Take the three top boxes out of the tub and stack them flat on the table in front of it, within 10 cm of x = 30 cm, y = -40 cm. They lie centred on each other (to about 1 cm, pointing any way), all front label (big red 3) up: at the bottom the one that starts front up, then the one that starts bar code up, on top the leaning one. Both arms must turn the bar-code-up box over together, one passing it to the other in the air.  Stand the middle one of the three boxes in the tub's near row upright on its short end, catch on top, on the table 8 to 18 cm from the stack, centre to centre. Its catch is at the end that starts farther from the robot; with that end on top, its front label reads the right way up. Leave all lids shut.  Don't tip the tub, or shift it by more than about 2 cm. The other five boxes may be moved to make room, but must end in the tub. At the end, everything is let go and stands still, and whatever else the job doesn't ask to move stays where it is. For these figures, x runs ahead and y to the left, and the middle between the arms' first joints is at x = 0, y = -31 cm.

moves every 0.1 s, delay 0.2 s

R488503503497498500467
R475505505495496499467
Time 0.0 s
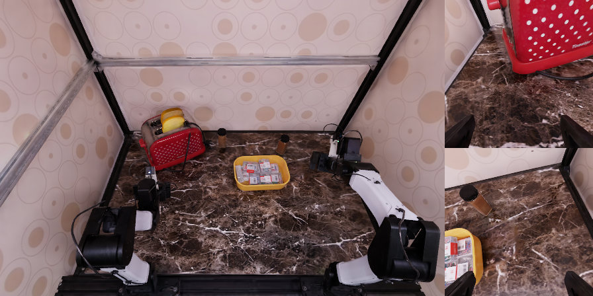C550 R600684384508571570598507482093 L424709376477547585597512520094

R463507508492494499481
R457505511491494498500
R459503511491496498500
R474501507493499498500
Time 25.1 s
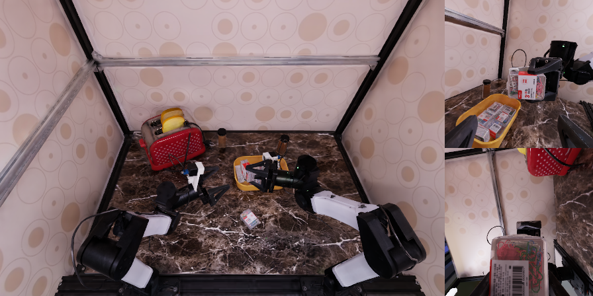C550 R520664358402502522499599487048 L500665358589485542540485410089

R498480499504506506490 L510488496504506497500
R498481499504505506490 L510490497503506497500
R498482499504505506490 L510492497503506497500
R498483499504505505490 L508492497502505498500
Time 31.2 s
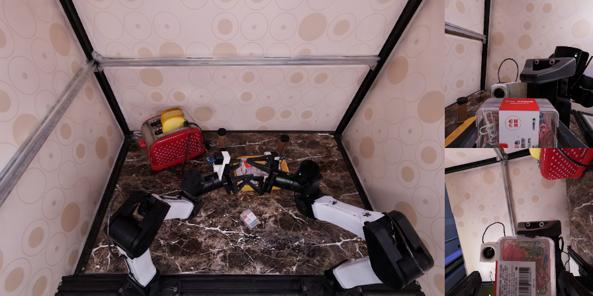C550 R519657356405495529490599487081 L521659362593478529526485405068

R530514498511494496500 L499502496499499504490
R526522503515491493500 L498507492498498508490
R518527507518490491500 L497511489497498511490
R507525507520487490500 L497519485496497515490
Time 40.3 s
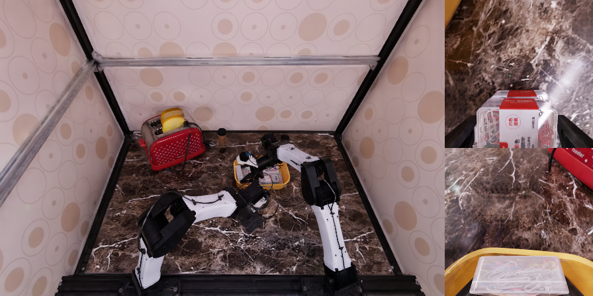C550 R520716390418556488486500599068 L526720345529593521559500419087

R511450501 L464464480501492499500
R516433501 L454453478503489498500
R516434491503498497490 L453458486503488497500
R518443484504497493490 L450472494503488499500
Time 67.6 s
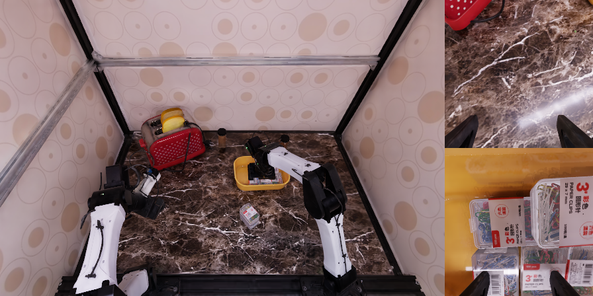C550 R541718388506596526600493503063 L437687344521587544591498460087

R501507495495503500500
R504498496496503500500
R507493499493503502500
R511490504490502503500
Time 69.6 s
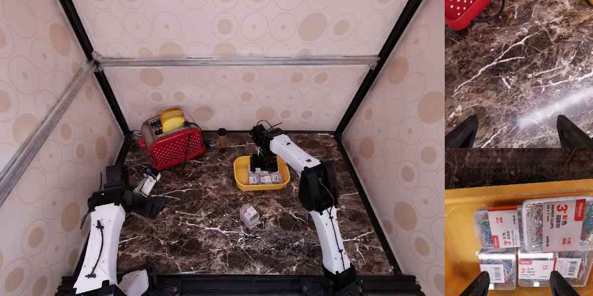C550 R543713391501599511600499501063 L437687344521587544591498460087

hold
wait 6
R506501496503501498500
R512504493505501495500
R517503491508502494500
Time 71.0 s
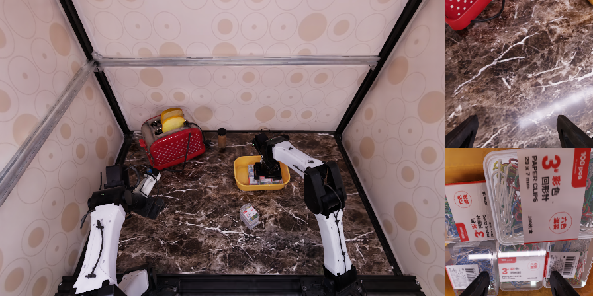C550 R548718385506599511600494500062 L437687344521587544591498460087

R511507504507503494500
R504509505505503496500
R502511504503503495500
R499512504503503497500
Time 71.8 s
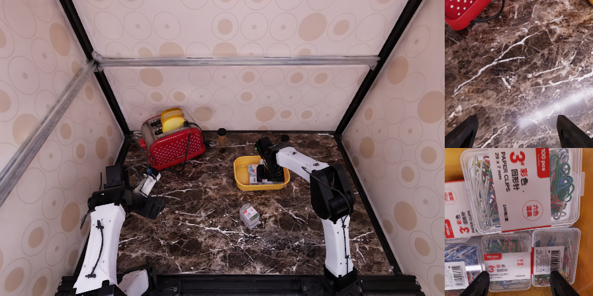C550 R551718384509598520600492498062 L437687344521587544591498460087

R483517502
R481516501
R480512501
R476512501
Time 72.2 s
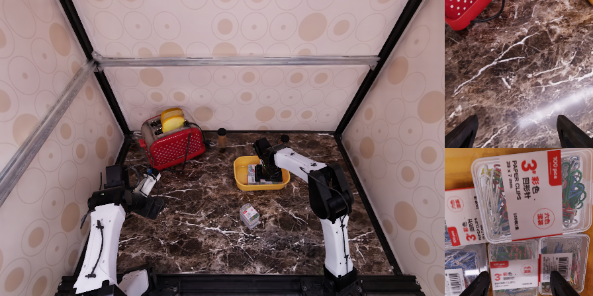C550 R549720385509597523600491496062 L437687344521587544591498460087

R474512500498500503500
R474512499498500503500
R474511499498501503500
R478511498498501504500
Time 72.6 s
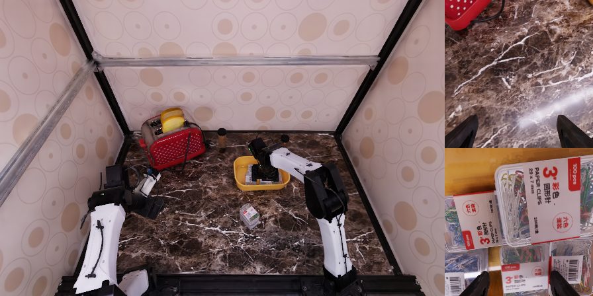C550 R546720386511597524599490496062 L437687344521587544591498460087

R481511497498500504500
R485502497498500504500
R488493497498500504500
R492487501495500506500
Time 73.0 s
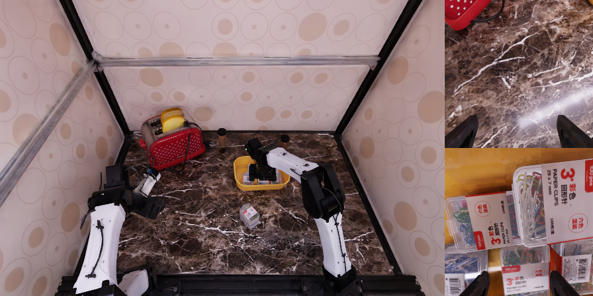C550 R544720387511596524599489495062 L437687344521587544591498460087

R497482506492500506500
R501484509492501506500
R506492506492500504500
R509499500491500502500
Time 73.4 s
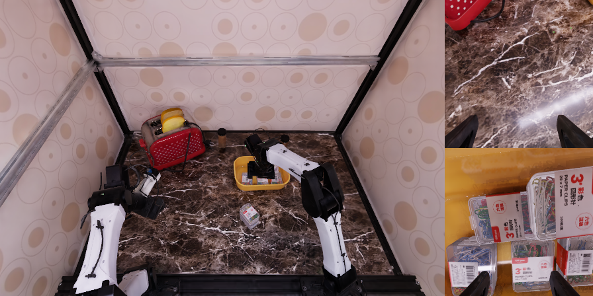C550 R540715388505598521600496496062 L437687344521587544591498460087

R507501500491499502500
R503500501493499502500
R501499501495499502500
R501499499497499501500
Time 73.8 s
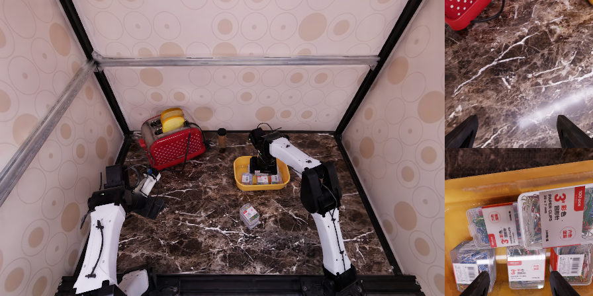C550 R543714390502599514600498495062 L437687344521587544591498460087

hold
hold
hold
R500500503
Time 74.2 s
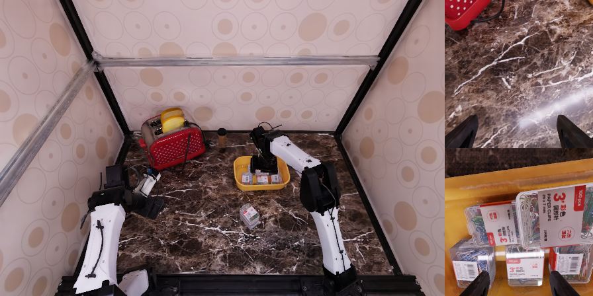C550 R543714389501599511600499496062 L437687344521587544591498460087

R500500503
R501501502
hold
hold
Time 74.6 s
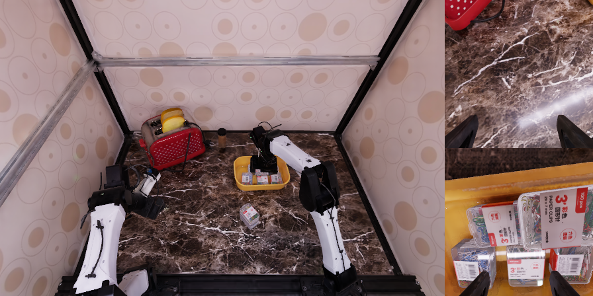C550 R543714390501599510600500497062 L437687344521587544591498460087

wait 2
R502504495504499498500
R505509491508498496500
R507510488511497495500
R505498496516497496500
R500491507517498497500
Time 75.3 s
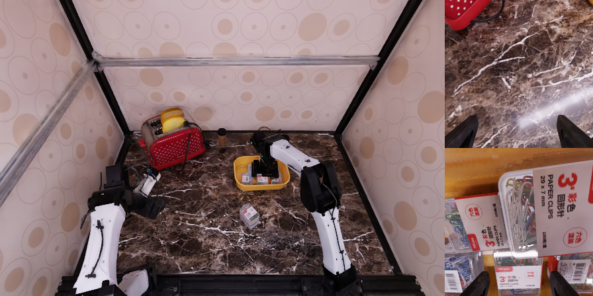C550 R546720386504600508600497497062 L437687344521587544591498460087

R499493511513499498500
R497496511510499499500
R496499508507500499500
R492498504505500499500
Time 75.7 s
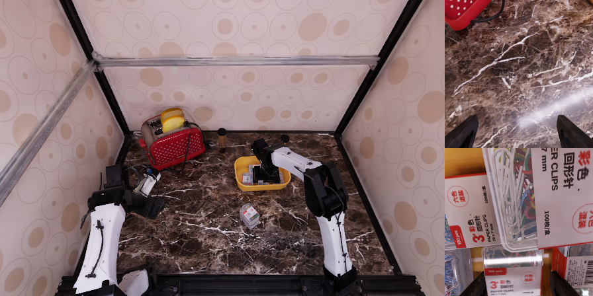C550 R547723384506599516600494498062 L437687344521587544591498460087

R488496503504500499500
R485496502504500499500
R483496502504500499500
R483498502503501499500
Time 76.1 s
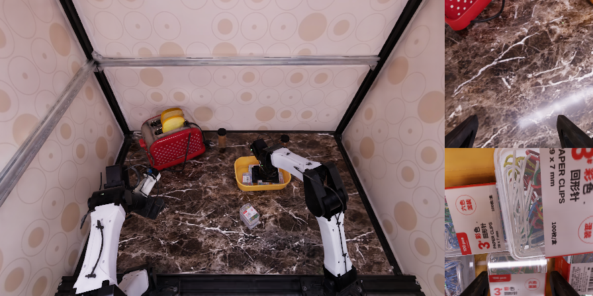C550 R545723385506598519600494499062 L437687344521587544591498460087

R483498502
R487499502
R491498500
R495489499
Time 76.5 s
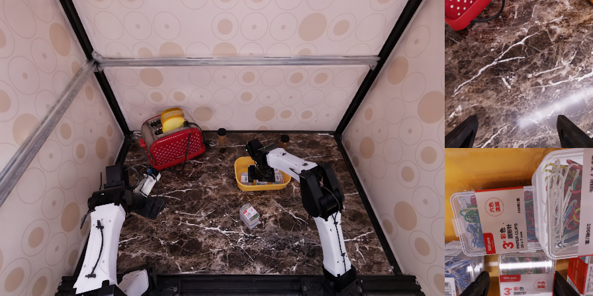C550 R541722386506598520600494500062 L437687344521587544591498460087

R498481499
R501475504498501501500
R505472507495501503500
R506478507494501503500
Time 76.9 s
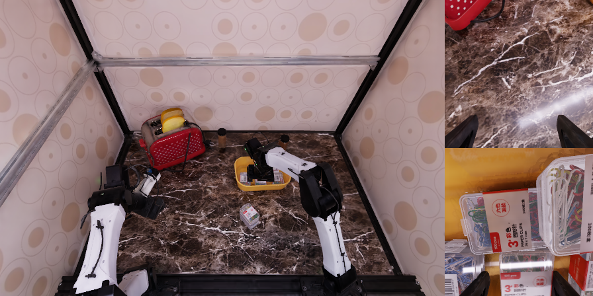C550 R541721386506598520600494499062 L437687344521587544591498460087

R510491502492500502500
R511502496490500501500
R507503496490499501500
R503500497493499502500
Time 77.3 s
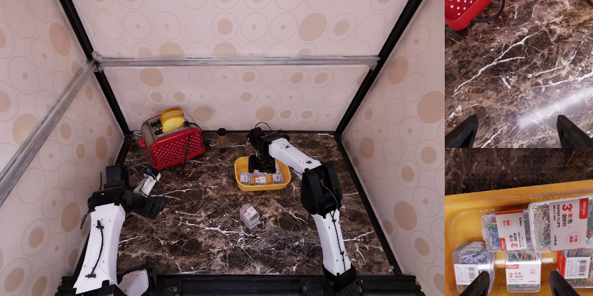C550 R542713391502598518600498498062 L437687344521587544591498460087

R501497497496499501500
R500498495497499501500
R499498496
R499499498
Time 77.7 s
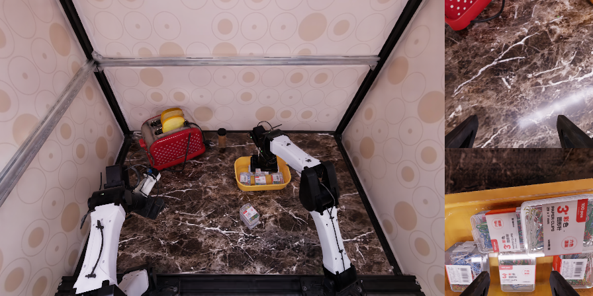C550 R543714391501599512600499498062 L437687344521587544591498460087

hold
hold
hold
hold
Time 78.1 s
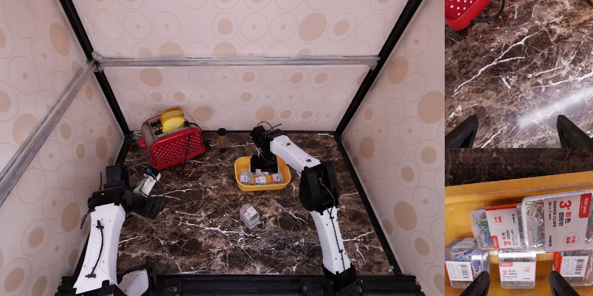C550 R543713390501599510600500499062 L437687344521587544591498460087

R499507500
R498514499500499500500
R497516498
R498519497
R497518498
R497517499
R497515499
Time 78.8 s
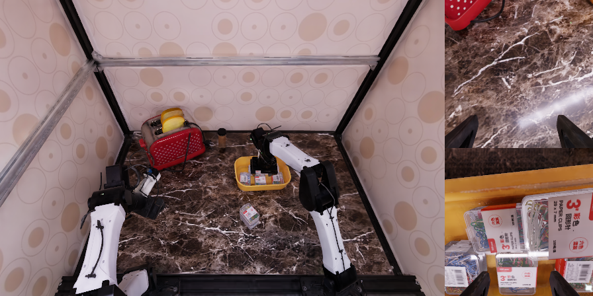C550 R543716390501600510600499499062 L437687344521587544591498460087

R498514499
R498514498
R499515497
R499516497
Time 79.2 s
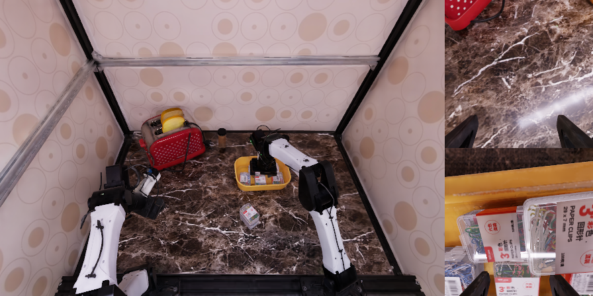C550 R543719390500599510600500499062 L437687344521587544591498460087

R499513497
R498510498
R498507498
R498507497
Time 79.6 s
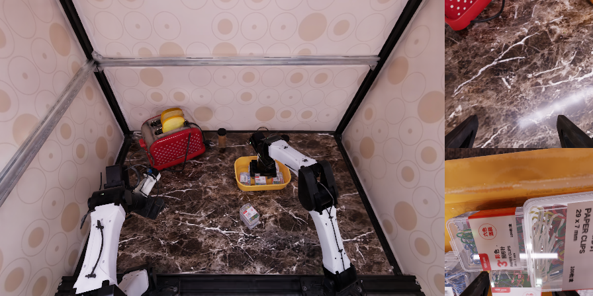C550 R543722390500599510600500499062 L437687344521587544591498460087

R499507497
R499507497
R499506497
R499504498
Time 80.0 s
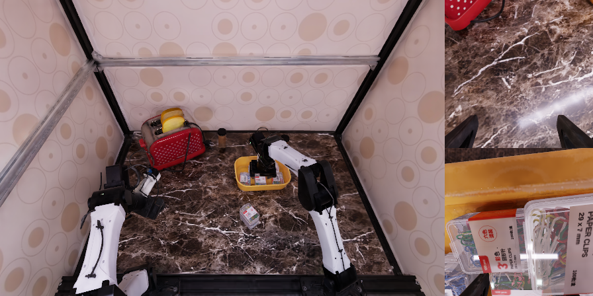C550 R543722390500599510600500499062 L437687344521587544591498460087

hold
hold
hold
hold
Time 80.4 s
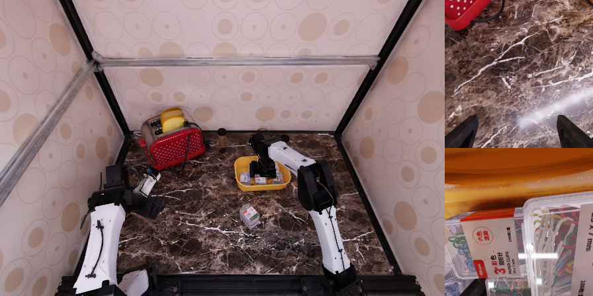C550 R543723390501600510600499499062 L437687344521587544591498460087

R500500499500500500476
R500500499500499500476
R500499499500500500487
R500499499500500499490
R500499499500500499490
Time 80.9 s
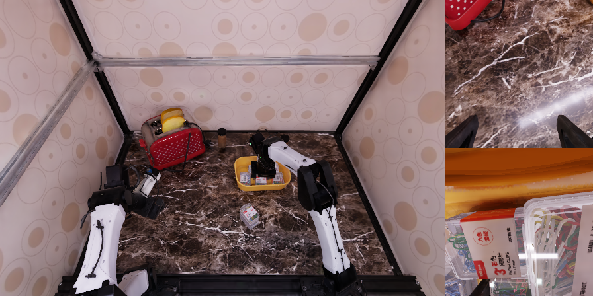C550 R543724390500600510600500499048 L437687344521587544591498460087

R500499499500500500490
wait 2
R500484498505500499490
R500469496510500499490
R500447495518500499490
R499427497524500500490
R492419498530500502490
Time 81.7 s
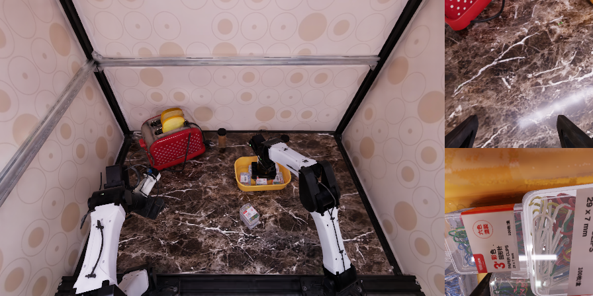C550 R544722388502599513600498500048 L437687344521587544591498460087

R486422497532501502490
R478443492530501502490
R471460489529501503490
R476472494524503503490
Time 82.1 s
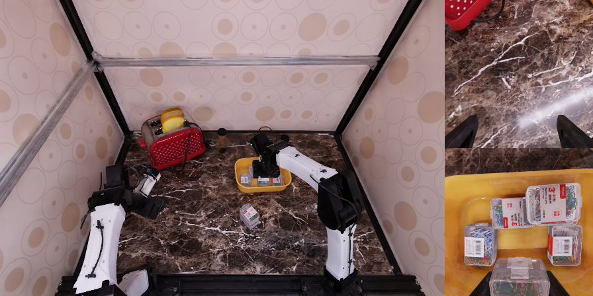C550 R541704382501594535600497504048 L437687344521587544591498460087

R474473495525503505490
R471470497527504507490
R472469495527504507490
R466467493528503508490
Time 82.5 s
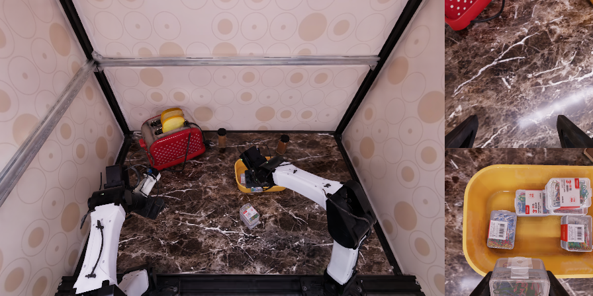C550 R533702373501587549600494508048 L437687344521587544591498460087

R466466494529504509490
R470467495527504509490
R469466493527504510490
R468465492528505510490
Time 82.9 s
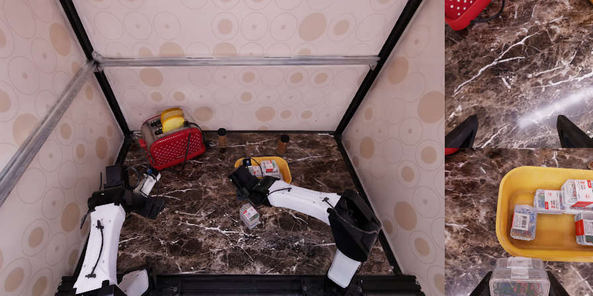C550 R523702364498577564599493511048 L437687344521587544591498460087

R469465492527505511490
R468465490527504511490
R468467489527505511490
R471470490525505510490
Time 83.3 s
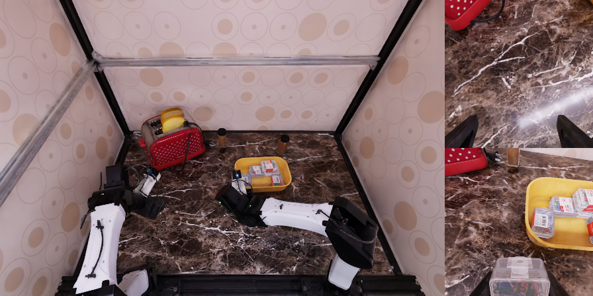C550 R514701358495565576599492514048 L437687344521587544591498460087

R470477487526505510490
R471483486527504509490
R477484490523505509490
R480492493525504509490
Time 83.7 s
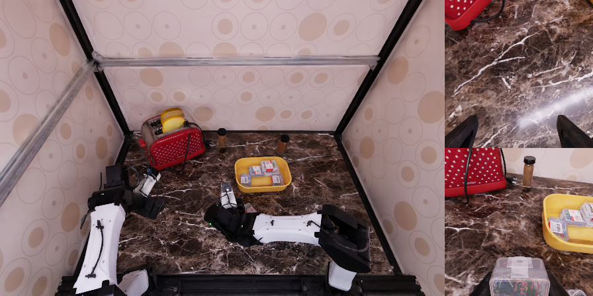C550 R503698350489546588599493516048 L437687344521587544591498460087

R482497497527504511490
R489508500527503510490
R492508502524502511490
R494497505522502514490
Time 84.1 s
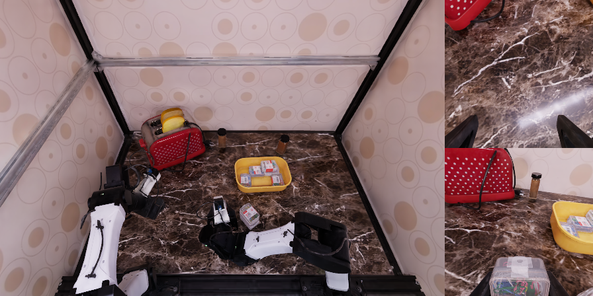C550 R497703345487530595598491516048 L437687344521587544591498460087

R494483506518503516490
R495481505514503516490
R497484503511502513490
R498490503509502511490
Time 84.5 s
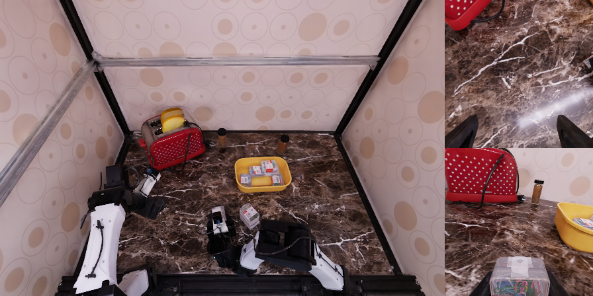C550 R496714345485511598598487517048 L437687344521587544591498460087

R498491502507502510490
R497492502505502509490
R497495502503501507490
R497498502502501506490
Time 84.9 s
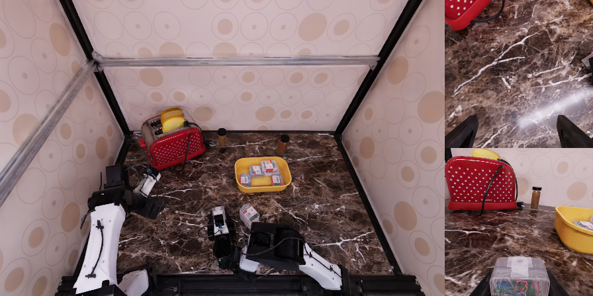C550 R496715346485504599598491516048 L437687344521587544591498460087

R497501502502501505490
R496501502502501504490
R496501502501500503490
R497501502
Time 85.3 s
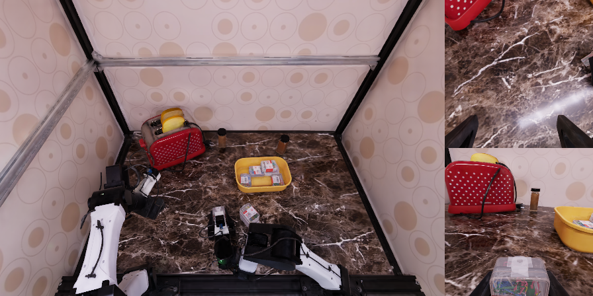C550 R496715346486501599599494515048 L437687344521587544591498460087

R497501501
R497501501
R497501501
R497501501
R497501501
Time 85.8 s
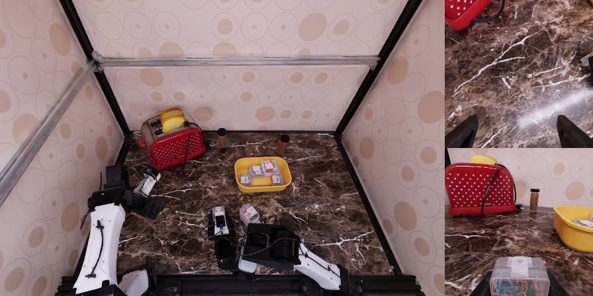C550 R496715346486501599599495514048 L437687344521587544591498460087

R498501501
hold
hold
hold
